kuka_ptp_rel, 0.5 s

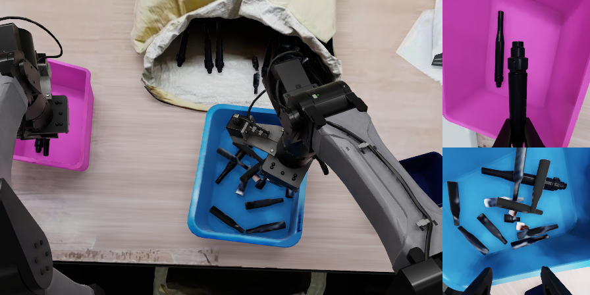R joints 30 107 90 -69 -2 -41, 311 -39 113, 3 7 -100, 95 -32 0, 53. L joints 24 99 78 -58 -8 8, 314 401 111, 10 20 -97, 29 -94 -17, 15. Camera 54 29 812, 37 6 -93, 16 -99 0

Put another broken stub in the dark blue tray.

R: PTP_REL {A1 1.74, A2 1.61, A3 0.14, A4 1.48, A5 0.23, A6 0.96}
R: GRIP(53.7)
L: PTP_REL {A1 3.20, A2 3.32, A3 1.60, A4 1.84, A5 1.64, A6 3.86}
L: GRIP(0.0)
